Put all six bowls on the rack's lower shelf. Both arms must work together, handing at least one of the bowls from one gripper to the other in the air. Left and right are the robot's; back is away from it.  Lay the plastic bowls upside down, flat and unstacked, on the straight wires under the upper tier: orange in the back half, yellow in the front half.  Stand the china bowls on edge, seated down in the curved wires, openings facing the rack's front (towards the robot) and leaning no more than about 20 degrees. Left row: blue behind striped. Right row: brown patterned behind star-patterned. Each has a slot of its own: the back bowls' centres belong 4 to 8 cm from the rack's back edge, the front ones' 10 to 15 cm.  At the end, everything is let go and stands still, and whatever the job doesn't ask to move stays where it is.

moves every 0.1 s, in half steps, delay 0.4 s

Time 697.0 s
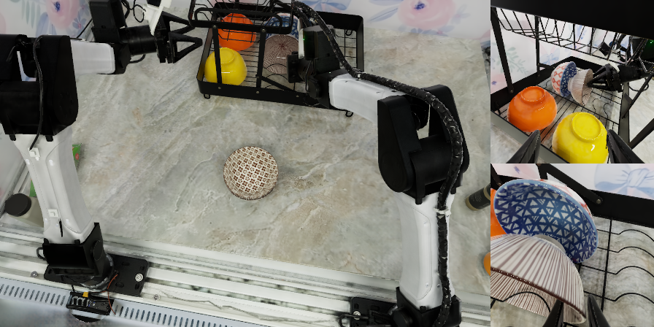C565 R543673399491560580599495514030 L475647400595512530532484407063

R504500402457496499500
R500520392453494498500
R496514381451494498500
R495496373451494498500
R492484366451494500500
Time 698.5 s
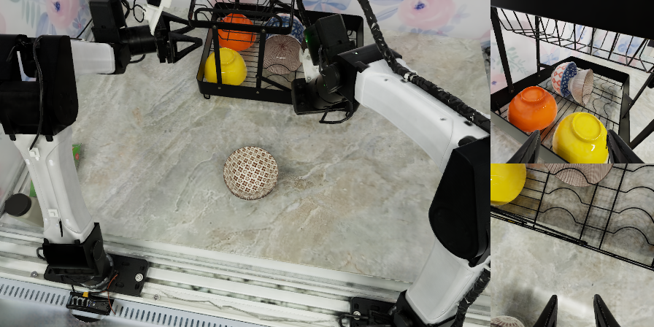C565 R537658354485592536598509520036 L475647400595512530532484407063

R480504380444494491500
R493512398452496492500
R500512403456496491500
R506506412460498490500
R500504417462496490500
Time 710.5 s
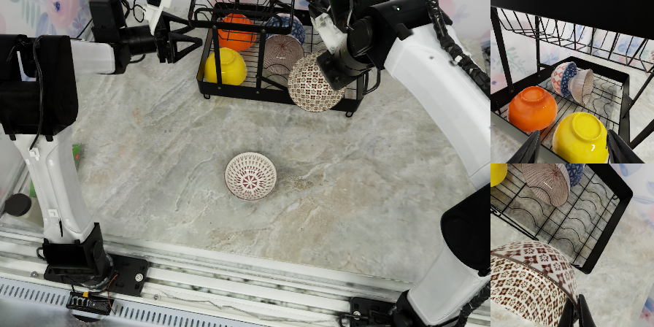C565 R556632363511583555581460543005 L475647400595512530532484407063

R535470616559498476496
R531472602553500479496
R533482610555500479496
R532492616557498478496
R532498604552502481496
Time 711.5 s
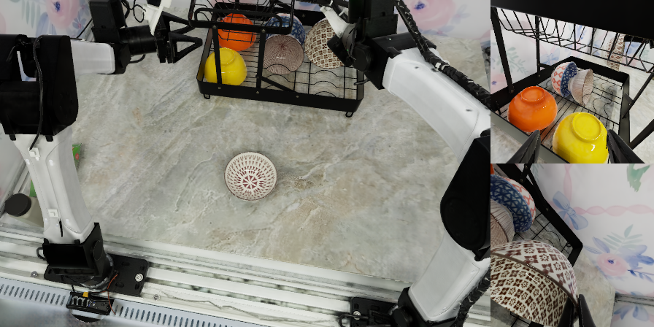C565 R564633391515551585564429531005 L475647400595512530532484407063

R524490573550500486496
R520484558545500488496
R520480547541502491496
R521474541539504493496
R520474537538506496496
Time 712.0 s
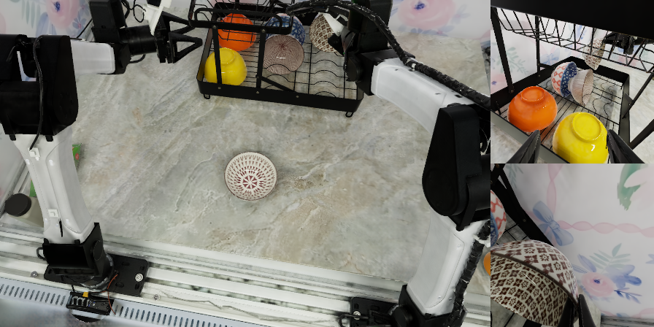C565 R567638405515532594553418520005 L475647400595512530532484407063

R520474533536506498496
R521472531534506498496
R521470531534506498496
R521466531534506498496
R521464527535508500496
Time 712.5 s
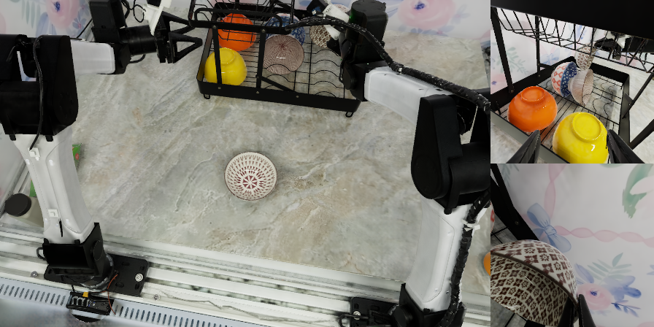C565 R568642410513524596548414515005 L475647400595512530532484407063

R520462523533508501496
R519458519531508503496
R519456517529508503496
R519458515527508504496
R519458515527508504496
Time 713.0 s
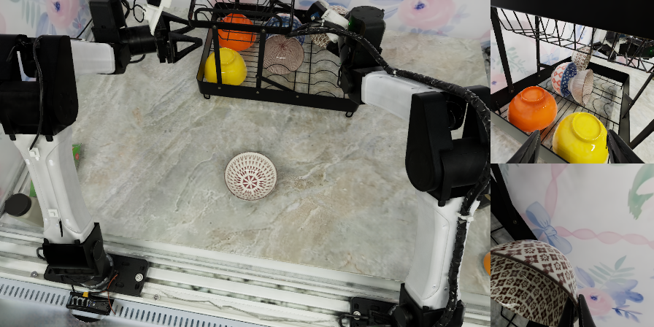C565 R568645412512521597546412513005 L475647400595512530532484407063

R519460515527510504496
R518460513525508504496
R514462510523508502496
R509462507521506503496
R505462505519504503496
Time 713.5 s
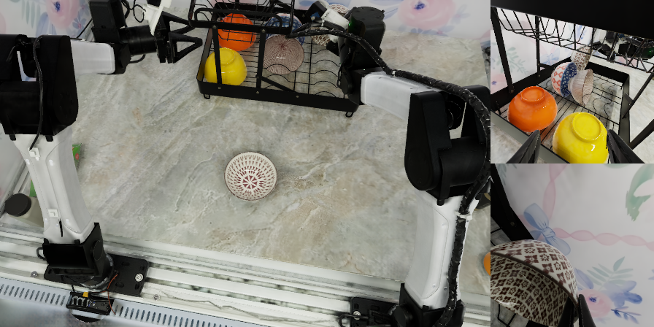C565 R568644413512518598546412511005 L475647400595512530532484407063

R501466504514502502496
R500476502511500502496
R498488500
hold
R498504498
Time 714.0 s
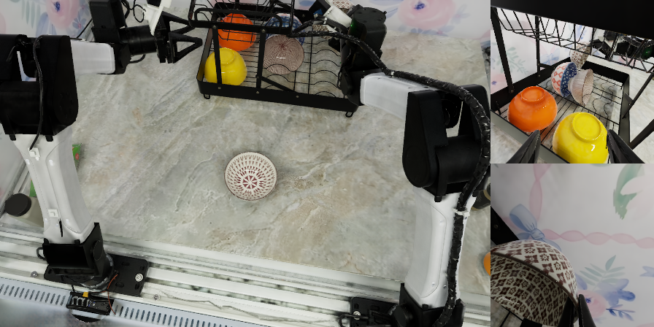C565 R570641415515511598547412502005 L475647400595512530532484407063

R498506498
R498506498
R498506498
R500506498
R500506498
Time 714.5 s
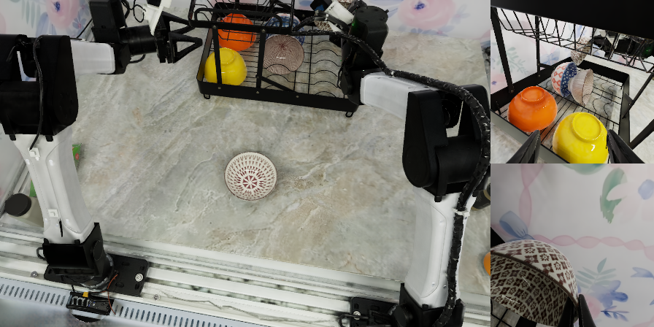C565 R570638415515507599547412499005 L475647400595512530532484407063

R500506498
R500506498
R500506498
R500506498
R500506498
R500528502
R499550504
R497566507496498499496
R497574507
R496562503
R498542502500498500496
R498524500
R498516502
R497514494502498502496
R496516488498498502496
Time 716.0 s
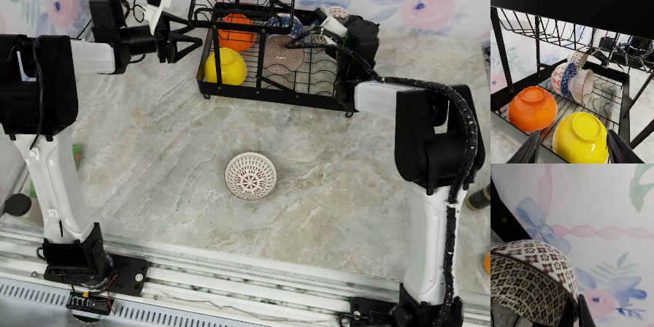C565 R570651416515512598547412504005 L475647400595512530532484407063

R495518483496498503496
R494518479492498501496
R497518482490500500496
R500512486489500498496
R500532490476500500496
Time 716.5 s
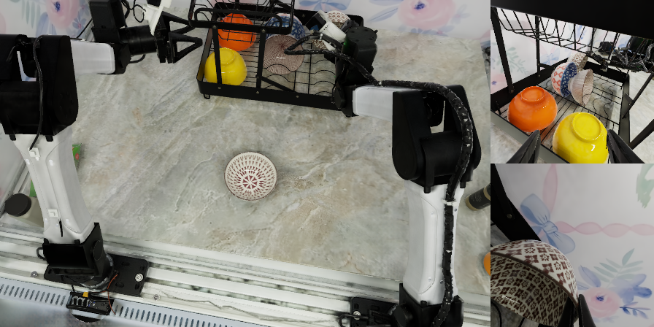C565 R570653415515510598548412502005 L475647400595512530532484407063

R502550488464500500496
R500558488458500501496
R500556490453498500496
R501556492449498500496
R501556492447498499496
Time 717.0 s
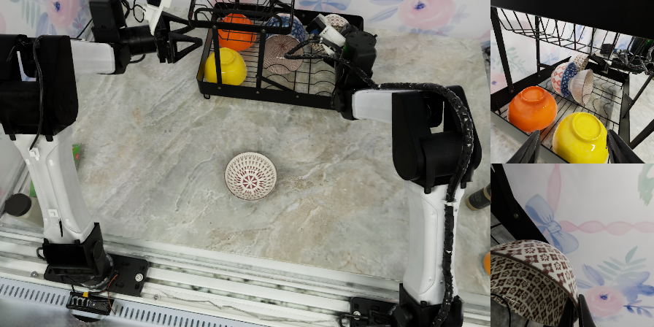C565 R570655414514513598550413504005 L475647400595512530532484407063

R498556490445496499496
R500536498457496499496
R499512506469496499496
R498514500477496498496
R500514498484496499496
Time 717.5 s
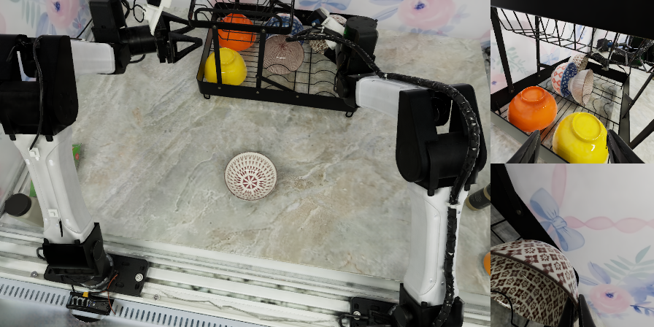C565 R570654416515527595552416515005 L475647400595512530532484407063

R500516498488498498496
R500512498492498499496
R500510498492498499496
R500510500492498499496
R500510500492498499496
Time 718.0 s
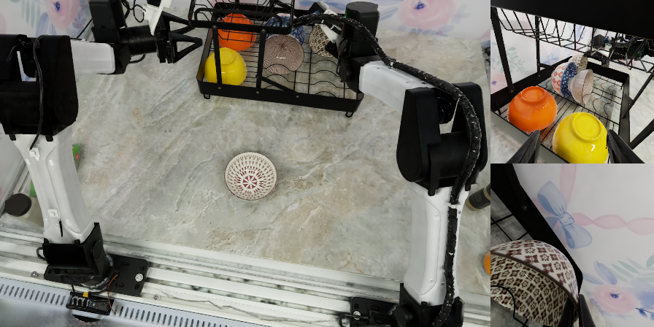C565 R570655417514536592552418524005 L475647400595512530532484407063

R500510500
R500508500
R500508500
R500508500
R500506500
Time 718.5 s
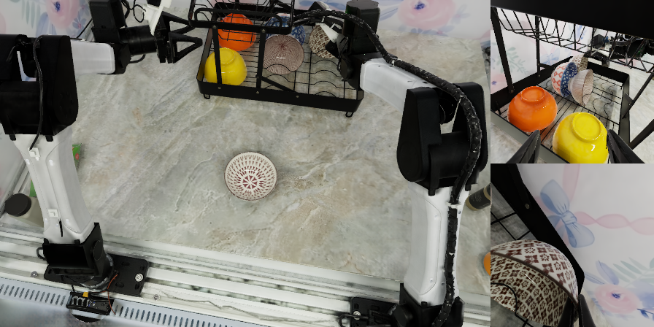C565 R570655417514539591551419527005 L475647400595512530532484407063

R500506500
R500506500
R500506500
R500506500
R500506500
R500506500
R500506500
R500506500
R500506500
R500506500
R500506500
R500506500
R500506500498500500518
R502506498498500500518
R506494477496500501516
R509476454
R506468426492500503513
R499444409491500506512
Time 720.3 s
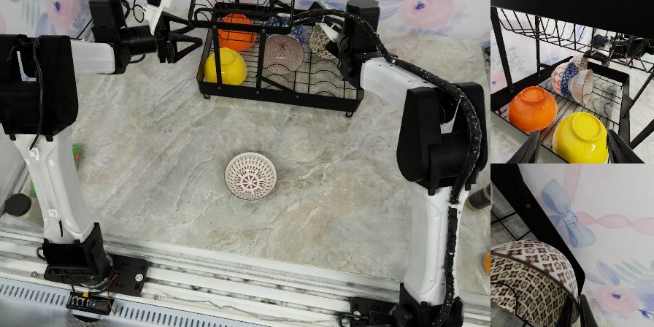C565 R570656417514540591551419528021 L475647400595512530532484407063

R493434408489500508507
R487438407484502511500
R477454400478500514500
R470476391470500515500
R473492413474500512500
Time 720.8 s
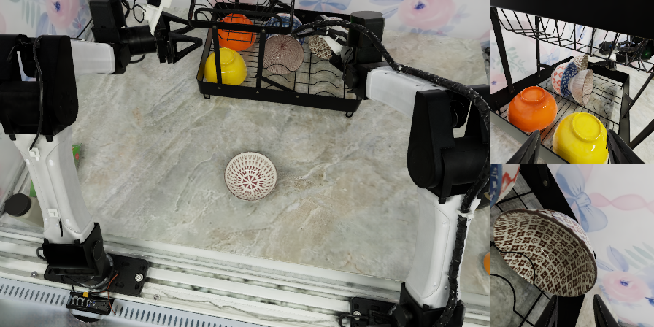C565 R572657406514546587552421533036 L475647400595512530532484407063

R473498411470500513500
R474502403468500513500
R471504387462500514500
R464496380462500514500
R460496379460502515500
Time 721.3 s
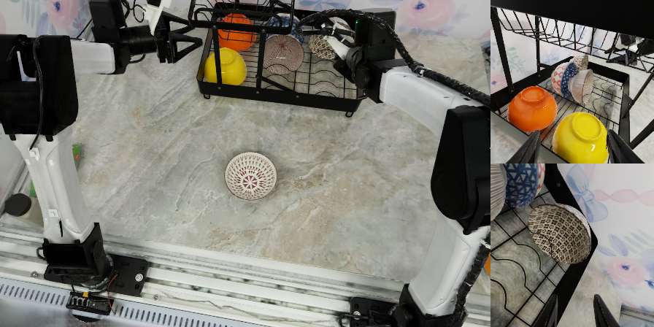C565 R569652393511557582557429541036 L475647400595512530532484407063

R462502379460502515500
R459512377456502513500
R457516375454504514500
R456514382455504512500
R448508385455504512500
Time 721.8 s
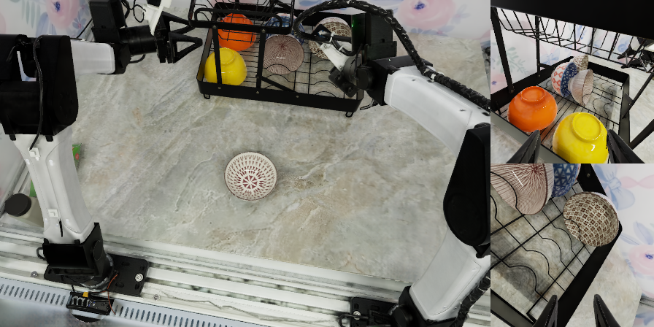C565 R563652378505572570563443554036 L475647400595512530532484407063

R445498391455504512500
R449490401459504511500
R445494402457506511500
R444506398451506510500
R451512403453506508500
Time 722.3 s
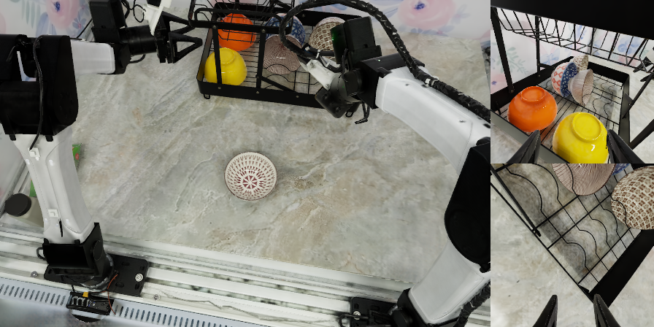C565 R553657362500586550566462565036 L475647400595512530532484407063

R449522401448504507500
R448528395444506505500
R453524402448504503500
R449520399448504505500
R455518398448504503500
